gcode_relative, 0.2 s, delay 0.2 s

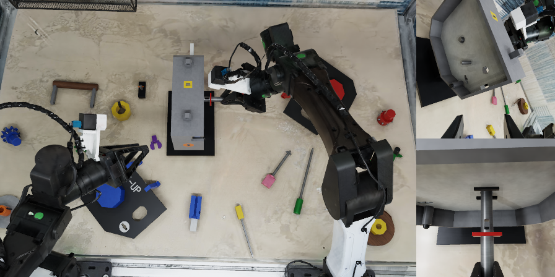R 407 -51 136, -1 69 -72, 100 3 1, 12. L 256 135 201, 58 -74 -34, -32 -59 75, 34. Camera 33 -11 1002, 30 0 -95, 3 -100 1

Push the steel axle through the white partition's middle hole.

T1 G91 G1 X-0.1 Y0.3 Z-0.1 A0.0 B0.0 C0.0 S9.4
T2 G91 G1 X0.0 Y0.0 Z0.0 A0.0 B0.0 C0.0 S33.8
